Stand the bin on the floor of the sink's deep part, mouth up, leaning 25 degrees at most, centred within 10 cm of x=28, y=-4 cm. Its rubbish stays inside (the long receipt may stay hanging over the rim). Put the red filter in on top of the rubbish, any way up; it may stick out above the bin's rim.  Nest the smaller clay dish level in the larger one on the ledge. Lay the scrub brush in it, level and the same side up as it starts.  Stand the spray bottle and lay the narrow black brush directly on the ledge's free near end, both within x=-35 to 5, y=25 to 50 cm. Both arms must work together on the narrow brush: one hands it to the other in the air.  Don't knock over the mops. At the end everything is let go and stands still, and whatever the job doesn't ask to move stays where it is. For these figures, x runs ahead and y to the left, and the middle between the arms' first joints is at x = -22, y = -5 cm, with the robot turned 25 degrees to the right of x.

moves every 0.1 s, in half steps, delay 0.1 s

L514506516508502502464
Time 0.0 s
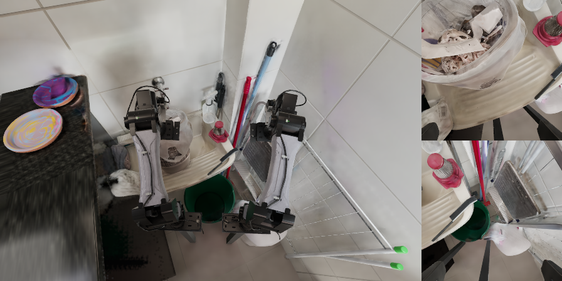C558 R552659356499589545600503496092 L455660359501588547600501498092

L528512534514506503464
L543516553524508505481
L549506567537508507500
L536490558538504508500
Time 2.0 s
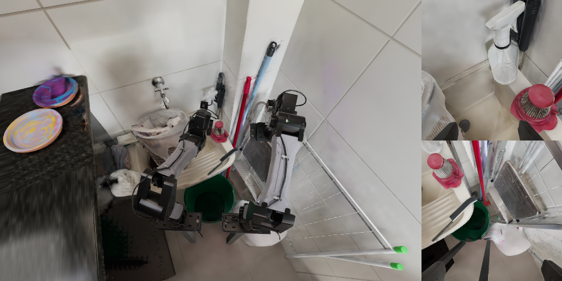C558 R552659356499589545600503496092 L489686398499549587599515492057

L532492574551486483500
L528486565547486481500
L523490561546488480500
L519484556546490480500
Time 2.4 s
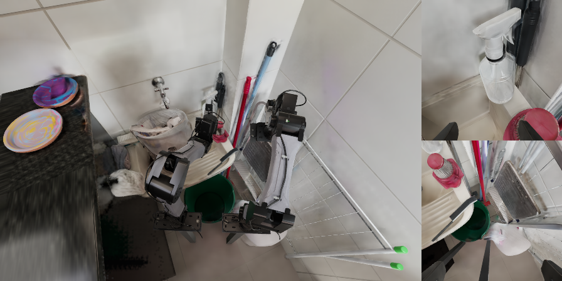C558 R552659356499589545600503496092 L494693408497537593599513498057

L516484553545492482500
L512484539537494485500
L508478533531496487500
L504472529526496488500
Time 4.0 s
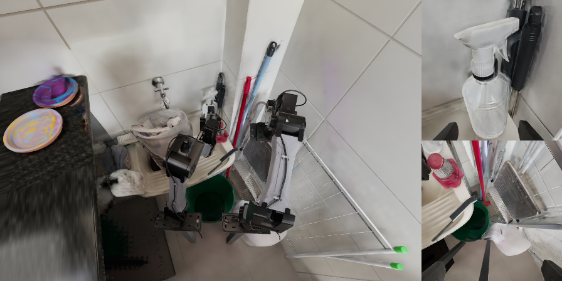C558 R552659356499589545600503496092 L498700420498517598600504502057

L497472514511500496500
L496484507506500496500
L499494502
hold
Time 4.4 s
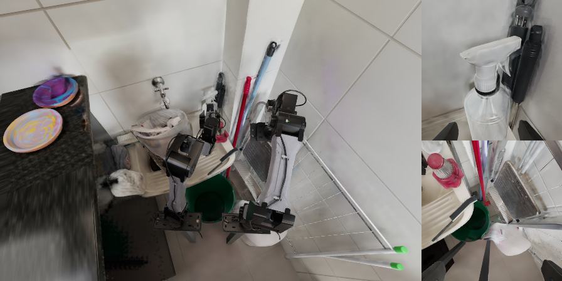C558 R552659356499589545600503496092 L498696422497512599600502503057

L503504499
L503504499
L503504499
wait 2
L501504516
L497508532
L494512553
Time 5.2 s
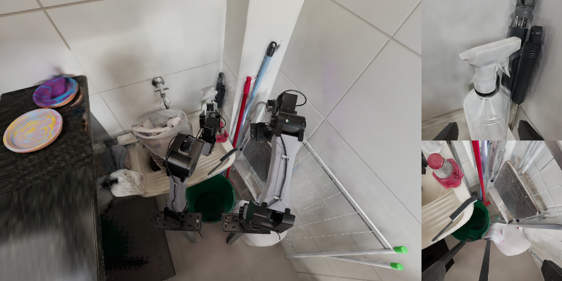C558 R552659356499589545600503496092 L498696423497512599600502502057

L489516562
L489516562
L495518555496500504500
L498520544493502505500
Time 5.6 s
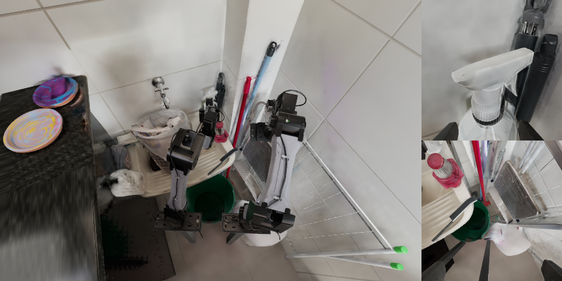C558 R552659356499589545600503496092 L497696434497509600600500503057

L499522538493502505500
L497524528490502506500
L496524522490500506500
L496524518490500506500
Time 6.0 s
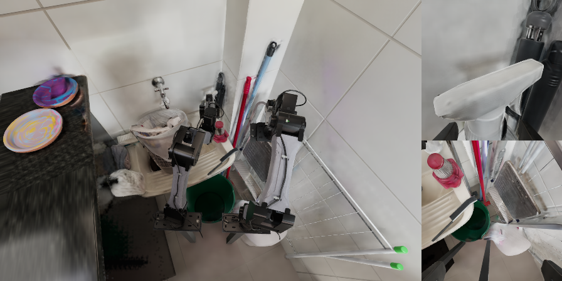C558 R552659356499589545600503496092 L497697440497509600600500503057

L496522516490500506500
L496522509490500506500
L496520504493500505500
L496520500493500505500
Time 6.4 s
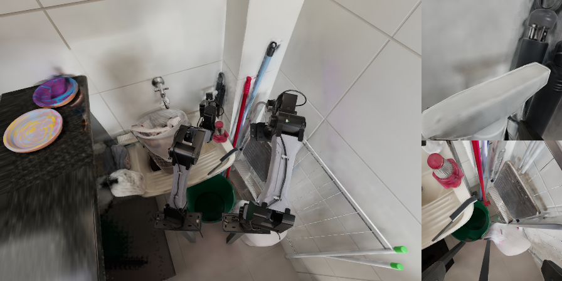C558 R552659356499589545600503496092 L497697442497509600600500503057

L496520500493500505500
L496518500493500505500
L496518500493500505500
L496516500493500505492
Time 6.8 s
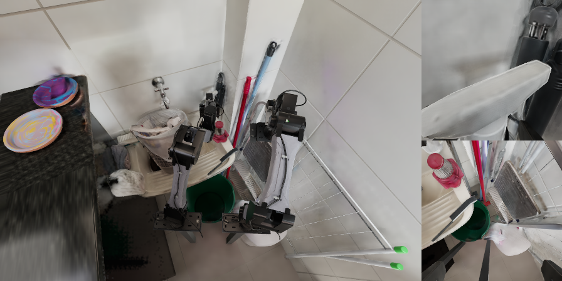C558 R552659356499589545600503496092 L497698442498510599600500502057

L497514501494500504492
L500508500496500503484
L500502500499500502484
L500498500500500500484
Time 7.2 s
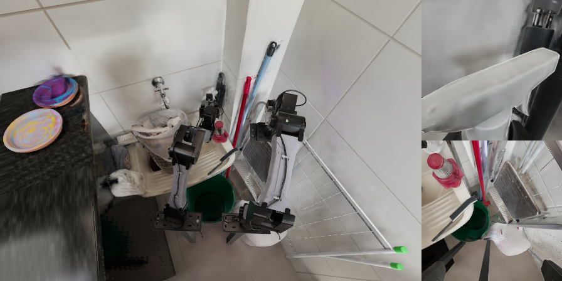C558 R552659356499589545600503496092 L496700442497513599600503502040

L502496501501500498484
L500498500501500498492
L500496500501500498492
L500484500501500498492
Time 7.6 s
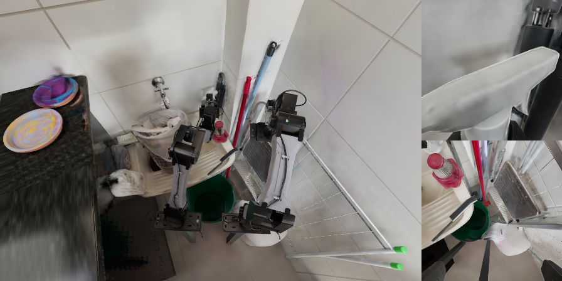C558 R552659356499589545600503496092 L496700442497513599600503502037

L500470500
L499450497
L498430495
L495406484
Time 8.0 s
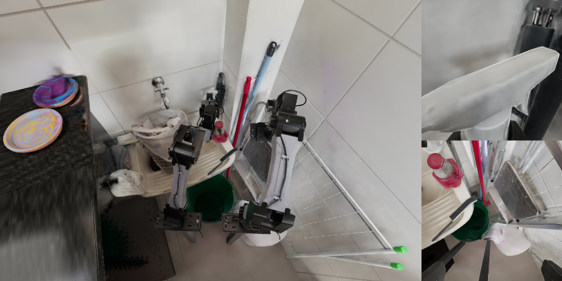C558 R552659356499589545600503496092 L497700443497515599600503502037

L490382475505500498490
L487352467511498496490
L489358472516498495490
L487344469519498494490
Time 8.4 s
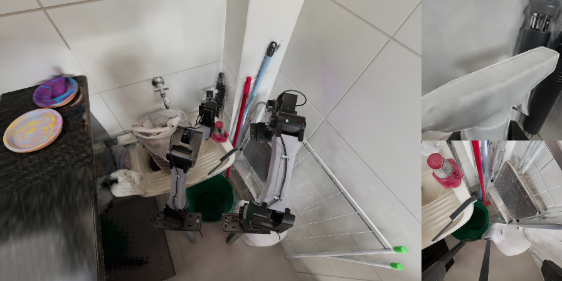C558 R552659356499589545600503496092 L496695440498521598600505501037

L487350467519498494490
L487350464517498493490
L487366471519500494490
L492384480521500493490
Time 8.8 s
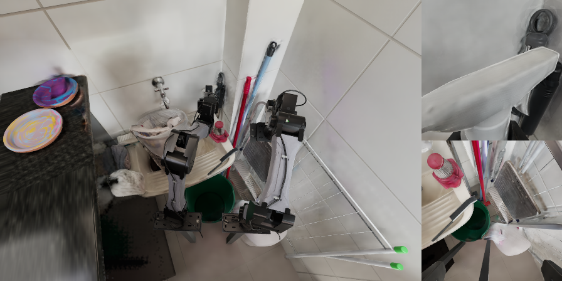C558 R552659356499589545600503496092 L495684436497522598600506501037

L495402488521500493490
L496412491521498493490
L496408491521498493490
L495406493524498492490
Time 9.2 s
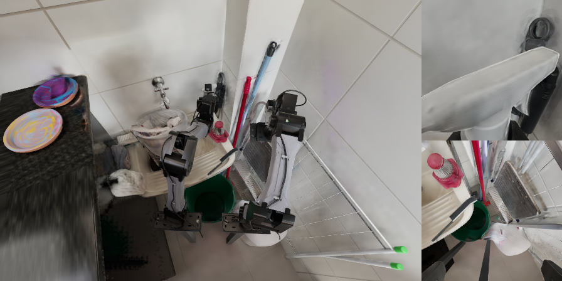C558 R552659356499589545600503496092 L494683436497523597600506501037

L495408493521498493490
L496418494521498493490
L496442498516498495490
L499470502511500496490
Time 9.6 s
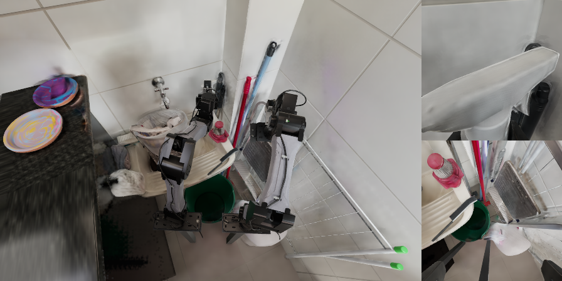C558 R552659356499589545600503496092 L494672435498515599600503502037

L498496504
L499506502
L499510502
L499510502
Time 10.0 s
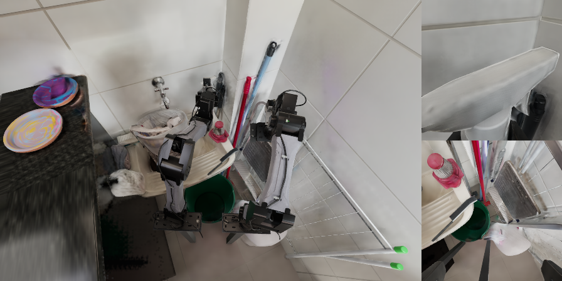C558 R552659356499589545600503496092 L494670435498512599600502502037

L499512502
L499512502
L500514500
L502514501
L502514501
L502514501
L500492491
L496470480
L486442462497504501490
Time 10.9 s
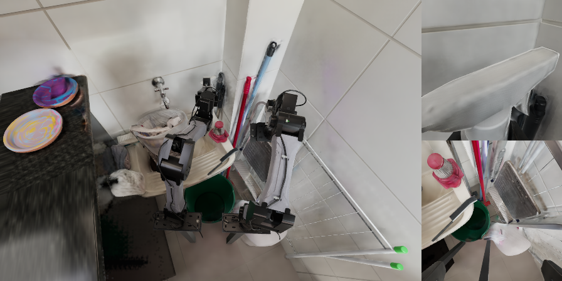C558 R552659356499589545600503496092 L494670435498512599600502502037

L476414441497506501490
L461386420497510501490
L456384409496512503490
L454406403491514504490
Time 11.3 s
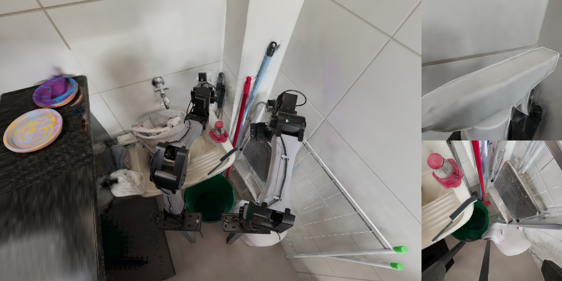C558 R552659356499589545600503496092 L489654428499508600600501501037

L460430404486516506490
L466446407482518509490
L468448408480518508490
L467438405484518505490
